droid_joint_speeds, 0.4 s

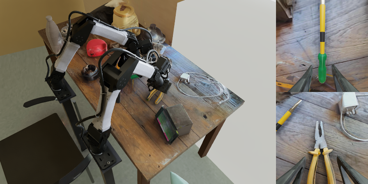R joints 13 115 70 -15 -3 -8, 457 -115 29, 48 17 -86, 36 -93 2, 75. L joints -24 127 96 -49 -2 -9, 426 49 28, 18 -4 -98, -25 -97 -1, 45. Camera -117 -688 891, 39 54 -75, 81 -59 0

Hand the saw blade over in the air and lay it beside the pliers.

[0.00, -0.07, 0.05, -0.13, 0.00, 0.01, 0.17, 0.00, -0.06, 0.09, -0.13, 0.00, 0.00, 0.50]
